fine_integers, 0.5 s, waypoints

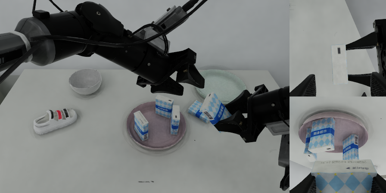R 308 -150 172, 35 57 -74, -86 51 -2, 48. L 330 -62 247, 8 -79 -61, -39 -58 71, 54. Camera 15 26 527, 71 0 -70, 0 -100 0
30830,-15040,17225,-12289,21282,4469,4760,32974,-6169,24674,22026,-4012,3043,5377

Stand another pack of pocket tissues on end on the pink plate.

31527,-14599,17920,-11790,21065,4734,2848,32973,-6170,24673,22027,-4013,3042,5250
